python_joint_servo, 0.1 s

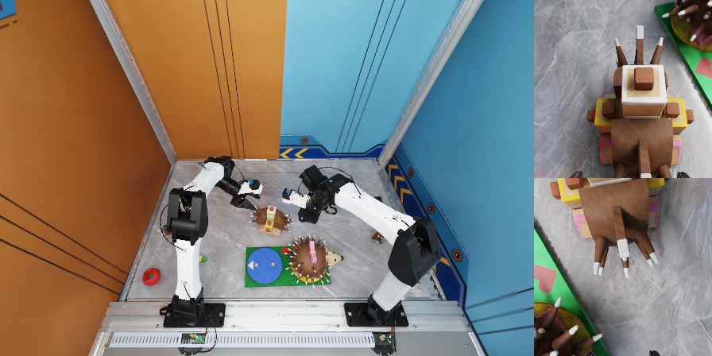R joints 33 98 84 -60 -8 -30, 302 -77 153, 15 26 -95, 90 -44 2, 30. L joints -10 125 105 -75 50 100, 378 107 133, -19 -75 -63, -96 28 -4, 54. Camera -124 56 884, 65 0 -76, 0 -100 -1
right.servo_j([0.572, 1.718, 1.474, -1.046, -0.147, -0.527])
right.gripper.move(0.030)
left.servo_j([-0.168, 2.190, 1.830, -1.306, 0.880, 1.740])
left.gripper.move(0.054)

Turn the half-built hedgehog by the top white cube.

left.servo_j([-0.199, 2.164, 1.844, -1.349, 0.866, 1.708])
left.gripper.move(0.062)
